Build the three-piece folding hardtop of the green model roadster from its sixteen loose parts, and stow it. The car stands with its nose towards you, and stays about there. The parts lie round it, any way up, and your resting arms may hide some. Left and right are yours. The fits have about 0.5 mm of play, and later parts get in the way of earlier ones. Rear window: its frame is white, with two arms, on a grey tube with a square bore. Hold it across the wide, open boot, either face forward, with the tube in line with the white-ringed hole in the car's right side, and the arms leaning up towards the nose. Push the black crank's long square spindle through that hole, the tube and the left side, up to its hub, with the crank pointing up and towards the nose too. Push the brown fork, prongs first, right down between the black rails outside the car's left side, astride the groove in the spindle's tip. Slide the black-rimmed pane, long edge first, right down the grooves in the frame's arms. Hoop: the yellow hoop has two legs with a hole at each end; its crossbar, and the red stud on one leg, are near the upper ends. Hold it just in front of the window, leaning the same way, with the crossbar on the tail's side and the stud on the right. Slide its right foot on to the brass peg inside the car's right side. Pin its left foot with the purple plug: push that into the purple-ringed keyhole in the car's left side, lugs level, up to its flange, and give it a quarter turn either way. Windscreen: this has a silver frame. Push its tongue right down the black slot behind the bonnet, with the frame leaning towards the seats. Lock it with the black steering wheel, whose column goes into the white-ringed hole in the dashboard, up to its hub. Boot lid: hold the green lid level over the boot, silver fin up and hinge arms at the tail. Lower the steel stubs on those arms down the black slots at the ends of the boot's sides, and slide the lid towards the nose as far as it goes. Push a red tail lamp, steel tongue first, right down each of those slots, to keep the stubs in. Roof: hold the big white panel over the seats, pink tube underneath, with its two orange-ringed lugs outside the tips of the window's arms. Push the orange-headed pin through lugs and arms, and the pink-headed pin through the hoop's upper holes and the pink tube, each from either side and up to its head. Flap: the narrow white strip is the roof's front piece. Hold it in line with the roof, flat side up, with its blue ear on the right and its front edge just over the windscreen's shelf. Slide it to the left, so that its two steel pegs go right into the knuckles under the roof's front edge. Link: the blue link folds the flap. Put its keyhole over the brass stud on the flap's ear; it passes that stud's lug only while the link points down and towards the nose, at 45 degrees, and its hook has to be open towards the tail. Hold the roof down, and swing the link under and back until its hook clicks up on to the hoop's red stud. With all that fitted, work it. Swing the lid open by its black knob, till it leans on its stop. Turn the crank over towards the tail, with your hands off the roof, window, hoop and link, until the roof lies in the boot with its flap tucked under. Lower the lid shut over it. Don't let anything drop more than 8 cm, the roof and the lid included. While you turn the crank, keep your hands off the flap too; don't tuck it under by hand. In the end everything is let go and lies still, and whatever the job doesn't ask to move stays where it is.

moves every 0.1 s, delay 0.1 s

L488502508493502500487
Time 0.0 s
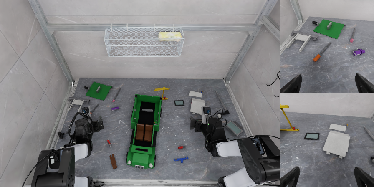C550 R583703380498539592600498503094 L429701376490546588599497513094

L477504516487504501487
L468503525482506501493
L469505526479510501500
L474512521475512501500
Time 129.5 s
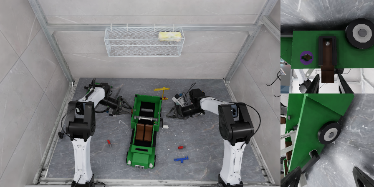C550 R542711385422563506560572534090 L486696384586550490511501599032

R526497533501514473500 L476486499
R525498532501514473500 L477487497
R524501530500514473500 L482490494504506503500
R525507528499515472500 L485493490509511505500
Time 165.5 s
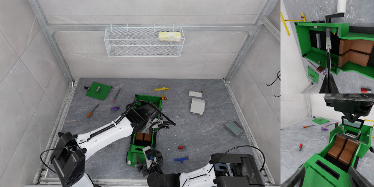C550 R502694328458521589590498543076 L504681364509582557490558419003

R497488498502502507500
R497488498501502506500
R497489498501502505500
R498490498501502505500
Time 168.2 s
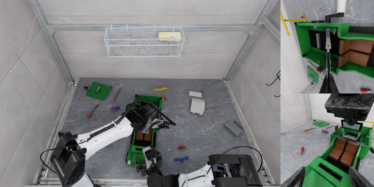C550 R501692328459518589591501542076 L504681364509582557490558419003

R500497500 L500502502
R500498500 L499504504500499500497
R500498500 L499506505
R500498500 L499507506
R500498500 L499506506
R500498500 L500505505
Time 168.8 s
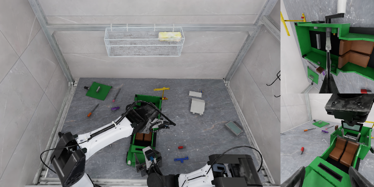C550 R501692328459518589591501542076 L504682364510581557490558419003

R500498500 L500505504
R500498500 L499506504
R500498499 L499506504
R500498499 L499506504
R500498500 L499506503
L499506503
R500498500 L499506503
R500498500 L498506503
L498506503
L499506503
L498506503
L498506503
L499506503
L499506503
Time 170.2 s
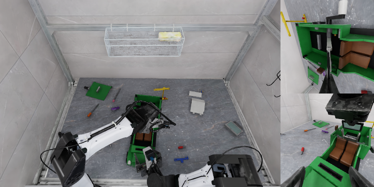C550 R501691327459517589591502541076 L505682364510581558491558419003

L498506503
L498506503
L498506503
L499506503
L499506503
L498506503
L498505503
L498505503
L499505503
L499505502
L499505502
L499505502
L499505502
L499505502
L499504502
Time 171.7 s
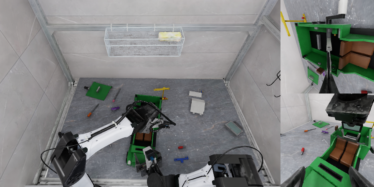C550 R501691327459517589591502541076 L505682365510581557490558419003

L499503502
hold
hold
hold
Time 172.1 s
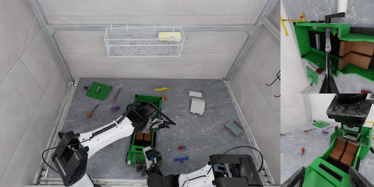C550 R501691327459517589591502541076 L504683365509582557490558419003

hold
L500501501
L500502502
L500504503
L500504503
L500505502
L500505502
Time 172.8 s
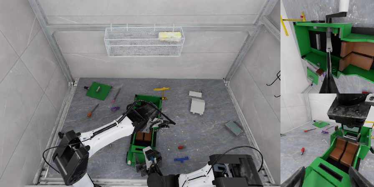C550 R501691327459517589591502541076 L504684366509582557491558419003

L500504501
L500503501
hold
hold
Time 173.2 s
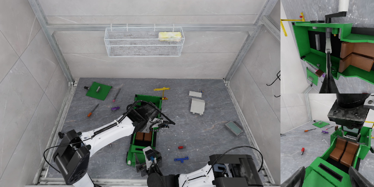C550 R501691327459517589591502541076 L504685366509582557490558419003

hold
L500503501499500501497
L500506503
L500507504499500502497
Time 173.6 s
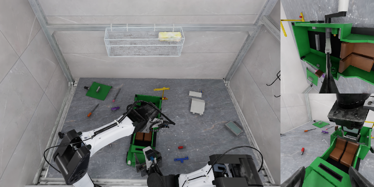C550 R501691327459517589591502541076 L504686367509582556490557418003

L500506504
L499506503
L499507503
L499507502499500501497
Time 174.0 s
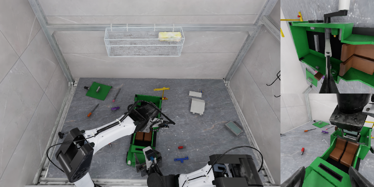C550 R501691327459517590591502541076 L505688368508582556490557418003

L499508502
L498509502
L498508502
L498509503
